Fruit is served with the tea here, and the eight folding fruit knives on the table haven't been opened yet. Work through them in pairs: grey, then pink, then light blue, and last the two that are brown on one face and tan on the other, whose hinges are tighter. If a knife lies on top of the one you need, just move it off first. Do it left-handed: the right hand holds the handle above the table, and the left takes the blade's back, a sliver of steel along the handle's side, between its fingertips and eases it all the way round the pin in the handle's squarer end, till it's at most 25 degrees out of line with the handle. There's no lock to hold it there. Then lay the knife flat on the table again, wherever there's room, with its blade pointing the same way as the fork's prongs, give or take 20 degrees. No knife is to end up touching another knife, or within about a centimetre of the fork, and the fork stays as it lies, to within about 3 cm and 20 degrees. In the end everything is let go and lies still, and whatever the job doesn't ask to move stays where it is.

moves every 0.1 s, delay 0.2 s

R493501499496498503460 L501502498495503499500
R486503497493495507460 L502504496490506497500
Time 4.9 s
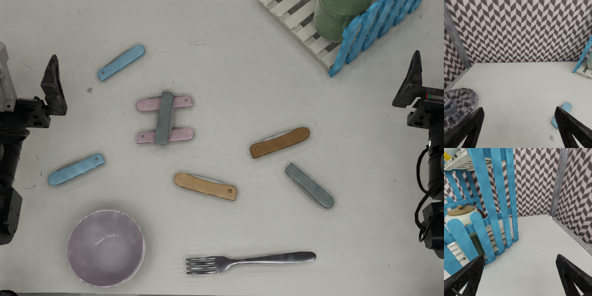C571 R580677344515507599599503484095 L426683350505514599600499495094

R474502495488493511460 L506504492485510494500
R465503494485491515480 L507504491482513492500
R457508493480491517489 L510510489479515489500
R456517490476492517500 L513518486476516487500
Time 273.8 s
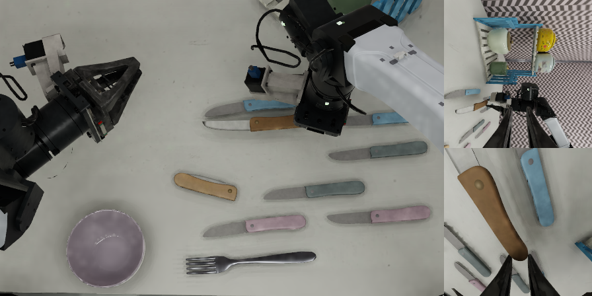C571 R534704332500600502528498596022 L472663335574505567503400504020

R498516494496497499490 L501490500503503498500
R498516494496497499490 L501490500503502498500
R498517493496497499490 L501490500503502498500
R498517492496497499490 L501490500503502498500
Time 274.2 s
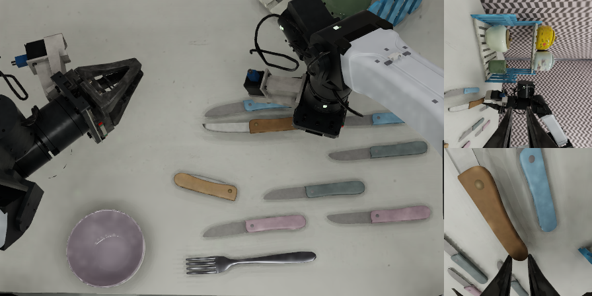C571 R534706332500600502528498596022 L472663335575504566502400504020

R498515492496497499490 L500491500503502498500
R498513493496497499490 L500491500502502498500
R498511493496497499490 L501491500502502498500
R499510492495497499490 L501492500502502498500
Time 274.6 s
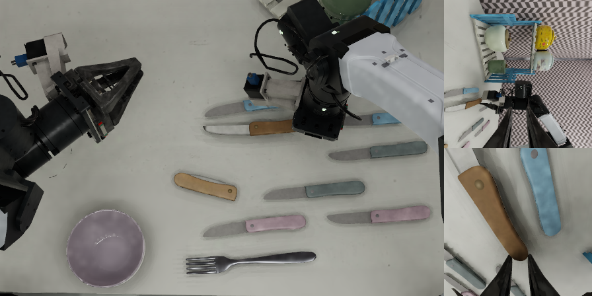C571 R534708332500600503527497596022 L472662335575504567502400503020

R499510491495497499490 L501492500502502499500
R499510491495497499490 L501492500502502499500
R499510491495497499490 L501492500502502499500
R499510491495497499490 L500492500502502499500
R499510491495497499490 L500492500502502499500
R499508492495497499490 L500492500502502499500
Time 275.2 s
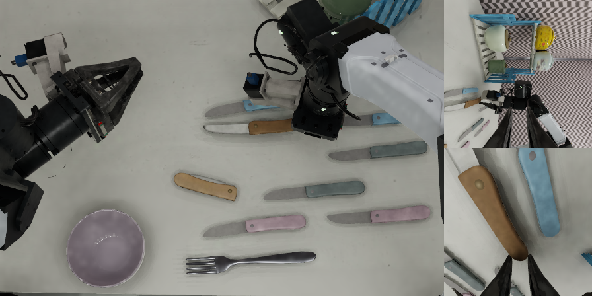C571 R534708332500600503527497596022 L472662335575504566502400504020

R499505493496498500490 L500492501502502499500
R499501495 L500492501
R498499496 L500492501
R498499496 L500492502
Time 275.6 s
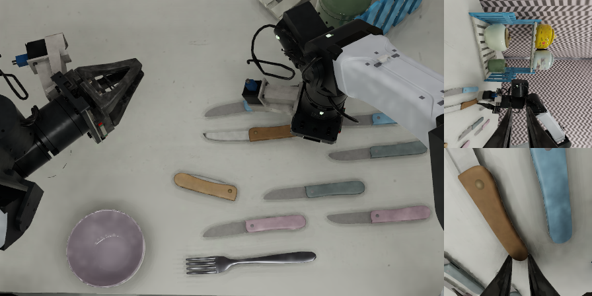C571 R534710331501600500525500597022 L472662334575504566502400504020

R499499496 L499492502
R499499496 L499492502
R498499496 L500492502
R498499496 L500492502
R499499496 L500492502
R499499496 L500492502
R498499496 L500492502
R499499496 L500492502
R499499496498500501515 L500492502
R498499497498500501515 L500492502
R499498496498500501513 L500495501
